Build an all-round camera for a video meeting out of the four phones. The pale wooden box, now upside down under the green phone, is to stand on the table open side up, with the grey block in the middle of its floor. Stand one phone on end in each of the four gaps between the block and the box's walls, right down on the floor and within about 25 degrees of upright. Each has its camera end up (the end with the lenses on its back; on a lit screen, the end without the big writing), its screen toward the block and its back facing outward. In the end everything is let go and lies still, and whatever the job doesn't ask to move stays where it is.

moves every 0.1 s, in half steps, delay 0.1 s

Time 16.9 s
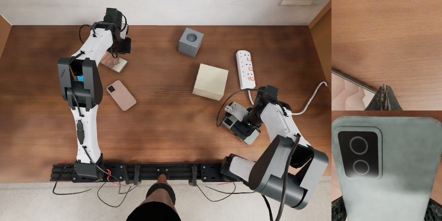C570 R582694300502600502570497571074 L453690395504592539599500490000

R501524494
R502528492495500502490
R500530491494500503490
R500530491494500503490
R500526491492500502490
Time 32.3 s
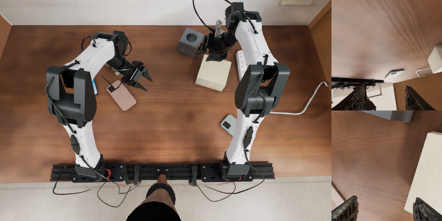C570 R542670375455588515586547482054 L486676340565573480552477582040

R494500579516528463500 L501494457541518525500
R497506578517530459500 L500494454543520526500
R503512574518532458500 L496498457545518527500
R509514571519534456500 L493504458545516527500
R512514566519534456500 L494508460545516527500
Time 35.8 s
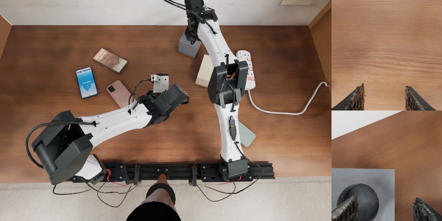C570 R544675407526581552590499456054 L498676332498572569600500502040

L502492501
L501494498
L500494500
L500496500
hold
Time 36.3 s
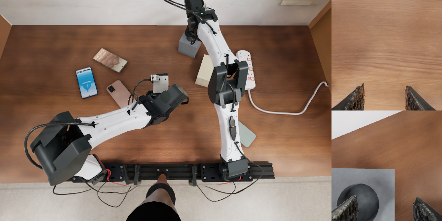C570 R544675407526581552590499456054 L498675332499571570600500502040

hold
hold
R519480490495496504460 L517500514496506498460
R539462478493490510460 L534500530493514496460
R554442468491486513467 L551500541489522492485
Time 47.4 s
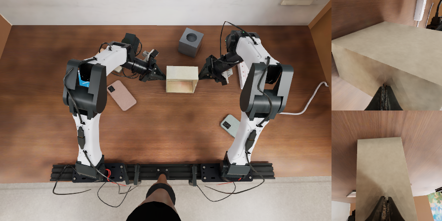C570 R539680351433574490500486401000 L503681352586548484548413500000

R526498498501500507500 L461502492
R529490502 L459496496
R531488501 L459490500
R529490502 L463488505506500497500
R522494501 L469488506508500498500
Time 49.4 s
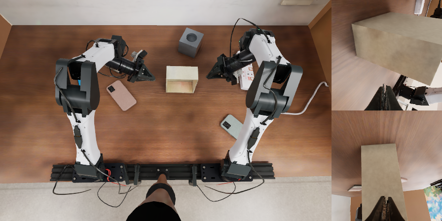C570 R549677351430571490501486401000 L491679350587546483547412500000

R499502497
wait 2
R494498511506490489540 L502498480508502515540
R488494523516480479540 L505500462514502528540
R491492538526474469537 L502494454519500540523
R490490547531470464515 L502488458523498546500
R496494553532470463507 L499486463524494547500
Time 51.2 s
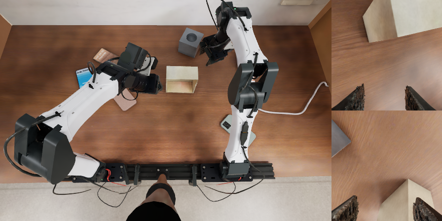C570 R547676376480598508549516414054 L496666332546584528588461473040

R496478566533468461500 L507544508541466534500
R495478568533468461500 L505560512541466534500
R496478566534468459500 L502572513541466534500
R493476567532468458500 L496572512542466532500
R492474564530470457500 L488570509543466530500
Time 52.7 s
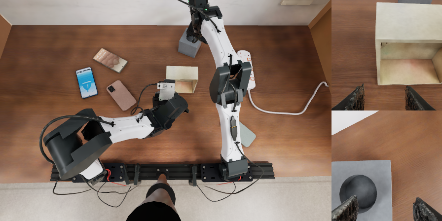C570 R544672404521585548588505452054 L506678336510551586599495491040

R497510514505496487500 L483510502513488509500
R498516512504496488500 L483512502512490511500
R496516512503496490500 L484512500512490511500
R494510506502496492500 L484512496508492511500
R494506503501498494500 L483514493506492510500
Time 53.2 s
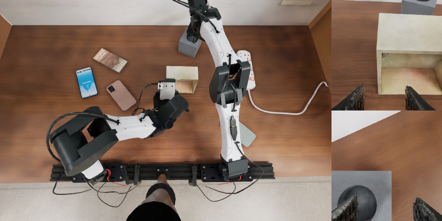C570 R545673407524582551589502455054 L506678338507545589600496494040

R493504501 L484514491504494509500
R492504502 L484514491504494509500
R492504502 L485514490504494509500
R492504502 L485514490502494508500
R492502502 L488510493503494506500
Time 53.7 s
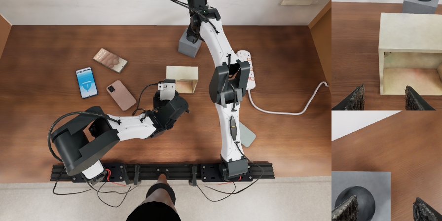C570 R545674407525582551589501455054 L505679338505544589600499495040

R493500501 L490504497503496504500
L494502499
hold
hold
hold
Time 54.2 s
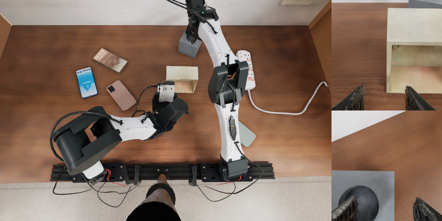C570 R544674408526581552589500455054 L503679338502543590600501497040

hold
L508496523502498496500
L511490547504498493500
L511496559504498493500
L512492566504500493500
L512498561503502495500
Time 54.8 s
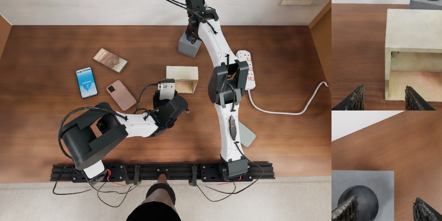C570 R544674407526582552589500455054 L504681342502542591600500499040

L514502558
L514504558
L513502560
L514494546
L512488532501504494500
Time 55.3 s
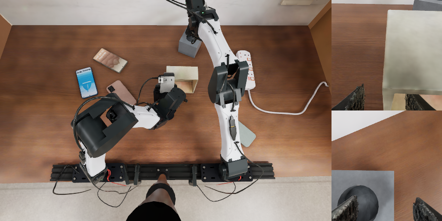C570 R544674407526582552589500455054 L504685351501542591600500499040

L515482522503502495460
L514482521504502493460
L512482520504502493485
L508484518501500494500
L507484517501500494500
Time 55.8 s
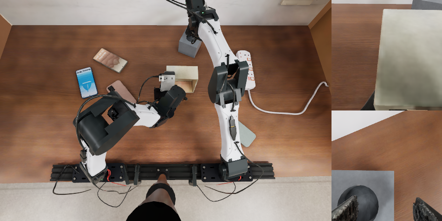C570 R544674407526582552589500455054 L505685352502542591600500498005

L507484513
R501450494506500501500 L504444509507500490496
R503400490514500503500 L505400507510498485496
R504374480516500504500 L494394503502496483496
R506346476520500504500 L488396505495494479496
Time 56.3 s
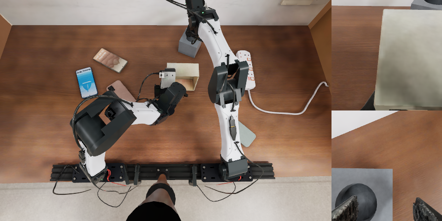C570 R545673406526582551589499455054 L505679354503543590600499497005

R505360482520500504500 L489428503497494480496
R504366480520500504500 L487448500491494479496
R505392482516500504500 L490464497491496484496
R506392472512500502500 L479448497483492477496
R509386462511500501500 L470432497477488471496
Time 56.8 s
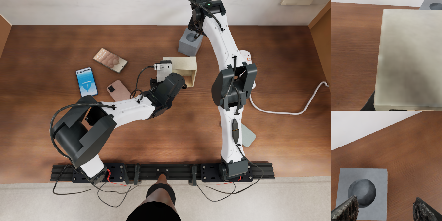C570 R546660402525581553589501455054 L501674353501554584600497501005

R508392473514500503500 L464426494472486467496
R504400488519500503500 L470428493472484464496
R501416494516500504500 L476446485466486466496
R503430495514500503500 L482460479465486468496
R502432496514500503500 L487480477463486471496
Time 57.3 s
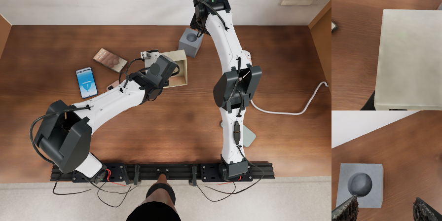C570 R546654399526581553589501455054 L491668350498576565598490514005

R502436496514500503500 L492494477461486476496
R501440498512500502500 L495504477458486477496
R501452498511500501500 L495514475455486478496
R501474498 L497522471452488479496
R501496498 L500520470452488479496
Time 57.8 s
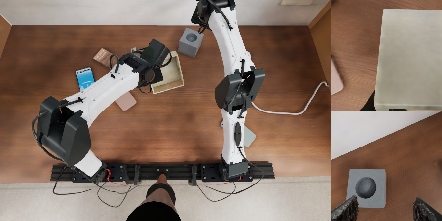C570 R546646399524578558589505455054 L486669345501591541596488526005

R500510500 L506520472452488479496
R500512500 L509522471452488479496
R500512500 L512526470451488478496
R500512500 L512526470451486478496
R500512500 L513528471452486476496
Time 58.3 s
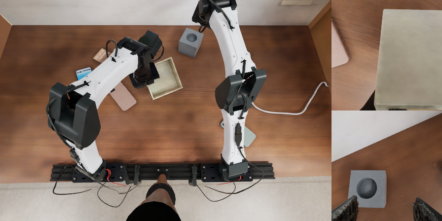C570 R546645399524577558589506455054 L484674340507599509592490538005

R500512500 L515528472452486476496
R500512500 L519528469452486476496
R500512500 L523528467450488475496
R500512500 L521532457454490480496
R500508500 L518534450462494486496
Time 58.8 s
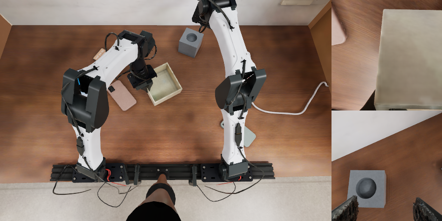C570 R547645399525578558589505455054 L485681336518596478587495549005

R499506502 L514526453472498489496
R499506502 L509528462479500493496
R499504502 L503534465481500497496
R499504502 L499540468485500499496
R499504502 L500532470487500500496
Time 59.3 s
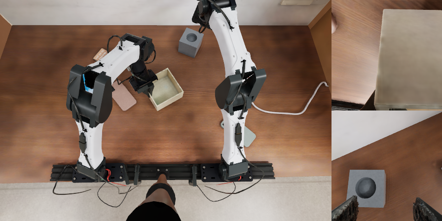C570 R547646399525578558589505455054 L486686332522592468586497551005

R499504502 L500528475489500499496
R499504502 L499526477489500499496
R499504502 L500530475489500499496
R499504502 L498530474488500501496
L498532474488500501496
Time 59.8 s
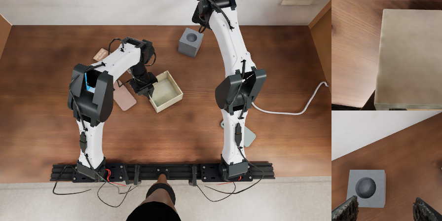C570 R547646399525578558589505455054 L486690332522592467586497551005

L498526474488500501496
L499520477489500499496
L499516477491500500496
R500496500 L499514477491500500496
L498514474491500500496
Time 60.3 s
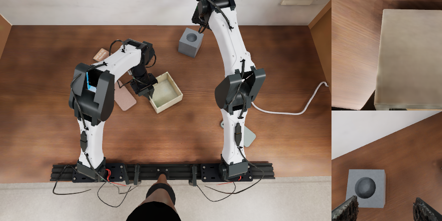C570 R546646399525578558589504455054 L486691332522592467586498551005

L498512474489500499496
L501508482492500498496
L503502490
L501504494
L500502496
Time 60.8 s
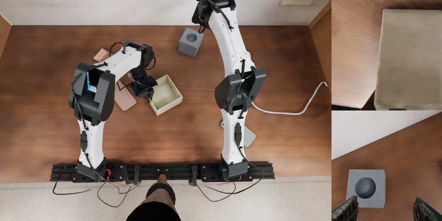C570 R546646399525578558589504455054 L486693329523590464586499551005

hold
hold
hold
L500502500499500502531
L500502500499500502531
L499502502502500501520
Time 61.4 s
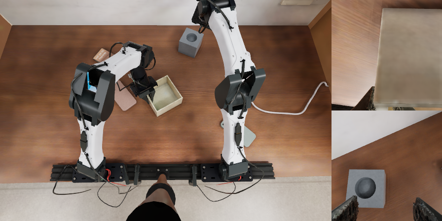C570 R546646399525578558589504455054 L486693329523590463586499551025

hold
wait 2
R498526508497500501500 L498476508504500500500
R495556518494500499500 L499450518507500499500
R494584524488500498500 L503428529514500496500
R494592519485500499500 L505428537519500494500
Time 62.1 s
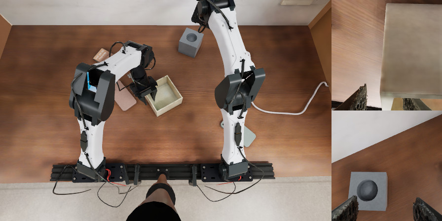C570 R546649401525578558589505455054 L486690329523590462586499551035

R495598522486500497500 L499430531516500495500
R494586524491500500500 L494426524513500498500
R493590526491500500500 L493422526514500496500
R494588519489500499500 L494432524515500497500
R495584518491500500500 L485450519514516499500
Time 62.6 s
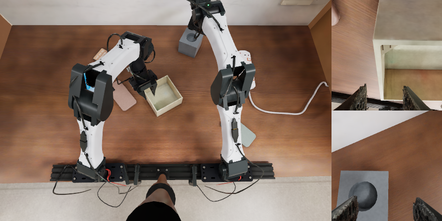C570 R545666405526581552589500455054 L486682332523590464586498551035

R493566521 L474464513511532501500
R495544513 L466468520517544502500
R498540504 L463474530521550503500
R497534501 L459480534523554503540
R497530501 L458480536523556503540
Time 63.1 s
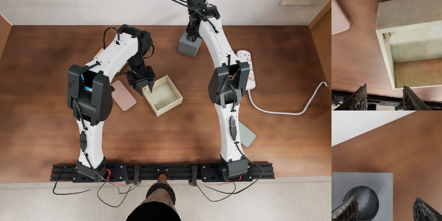C570 R544671407526581553589501455054 L482677333516592465596495529056

R497530501 L455482537520556504534
R498524499 L455482537519556506516
R498514499 L457484538519556506508
R498504499 L457486538519558508500
R499504497 L457486538517558507500
